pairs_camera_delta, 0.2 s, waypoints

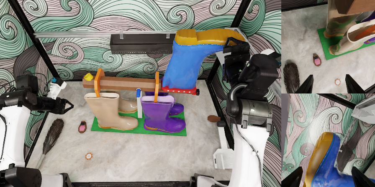R 303 -145 545, 11 -78 61, 35 61 71, 86. L -344 54 744, 35 11 93, 91 17 -37, 56. Camera 888, -1 -64 -77

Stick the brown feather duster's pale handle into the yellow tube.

R: grip=+1 | L: position x=-20 y=+41 z=+10 rotation rx=-6.5 ry=-2.3 rz=+1.3 grip=-1
